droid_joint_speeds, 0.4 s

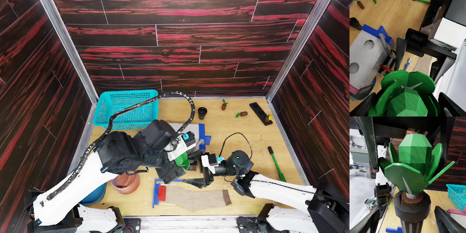R joints 45 71 25 54 -48 1, 145 20 258, -7 99 10, 99 6 11, 75. L joints -60 74 98 -77 2 6, 146 49 326, 28 -53 -80, -91 -41 -4, 85. Camera -117 52 882, 63 0 -78, -1 -100 -1

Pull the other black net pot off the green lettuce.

[0.16, 0.17, 0.12, 0.03, 0.12, -0.02, 0.20, 0.00, 0.00, 0.00, 0.00, 0.00, 0.00, 0.54]
